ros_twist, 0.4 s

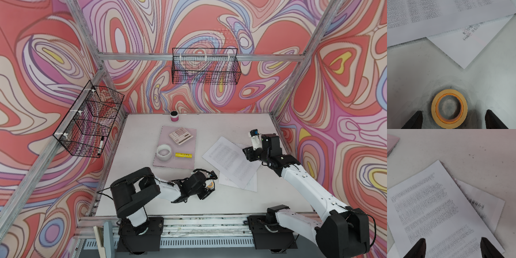R 320 -235 165, 69 17 -70, 25 -97 0, 56. L 183 -21 23, 35 -63 -69, -87 -49 0, 64. Camera -115 72 873, 63 -2 -78, -2 -100 1

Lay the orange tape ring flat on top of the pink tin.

right_twist: {linear: {x: 0.000, y: 0.000, z: 0.000}, angular: {x: 0.00, y: 0.00, z: 0.00}}
right_gripper: {position: 0.056}
left_twist: {linear: {x: 0.002, y: -0.006, z: -0.030}, angular: {x: 0.01, y: -0.01, z: 0.00}}
left_gripper: {position: 0.064}
